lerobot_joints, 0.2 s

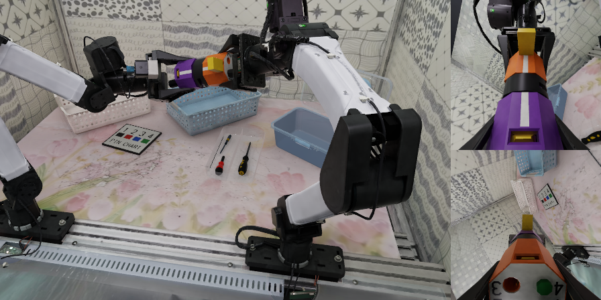R joints 22 52 64 -43 -32 95, 223 -122 332, 47 76 -45, -56 -14 -82, 64. L joints -38 84 41 53 48 49, 240 -34 305, 7 -99 13, -56 -15 -81, 64. Camera -486 -237 638, 80 13 -59, 16 -99 0
{"right_j1.pos": 21.9, "right_j2.pos": 51.7, "right_j3.pos": 63.8, "right_j4.pos": -43.0, "right_j5.pos": -32.0, "right_j6.pos": 94.8, "right_grip.pos": 68, "left_j1.pos": -38.2, "left_j2.pos": 83.6, "left_j3.pos": 41.2, "left_j4.pos": 52.9, "left_j5.pos": 47.7, "left_j6.pos": 48.9, "left_grip.pos": 68}

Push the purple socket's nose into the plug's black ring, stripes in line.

{"right_j1.pos": 23.2, "right_j2.pos": 52.3, "right_j3.pos": 63.3, "right_j4.pos": -41.0, "right_j5.pos": -34.5, "right_j6.pos": 95.6, "right_grip.pos": 54, "left_j1.pos": -38.6, "left_j2.pos": 83.1, "left_j3.pos": 41.2, "left_j4.pos": 53.9, "left_j5.pos": 49.2, "left_j6.pos": 49.2, "left_grip.pos": 53}
